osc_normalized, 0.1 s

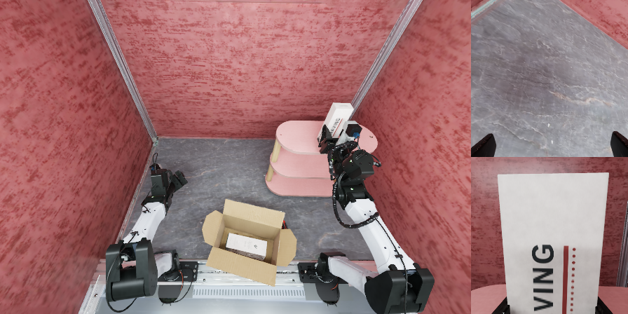R 389 -292 434, 97 0 23, 0 -100 1, 56. L 351 347 129, 79 7 -61, 39 -83 40, 96. Camera -128 61 899, 63 0 -78, 1 -100 1

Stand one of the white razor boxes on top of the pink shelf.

[-0.001, 0.000, 0.003, 0.000, 0.000, 0.000, -0.09, 0.000, 0.000, 0.000, 0.000, 0.000, 0.000, -1.00]
